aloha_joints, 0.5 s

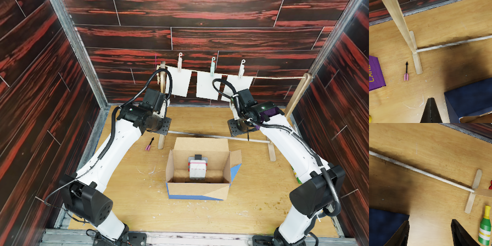R joints 28 103 106 -68 13 7, 398 -160 242, 46 -3 -89, 22 -97 14, 57. L joints -22 93 98 -61 -3 -5, 382 157 269, 53 -16 -83, -29 -96 0, 0. Camera -101 53 893, 63 2 -78, 3 -100 0
[-0.383, 1.625, 1.711, -1.064, -0.056, -0.091, 0.00, 0.483, 1.795, 1.856, -1.190, 0.234, 0.130, 0.62]

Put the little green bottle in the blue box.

[-0.383, 1.625, 1.711, -1.064, -0.056, -0.091, 0.01, 0.396, 1.761, 1.608, -0.975, 0.177, 0.048, 0.69]
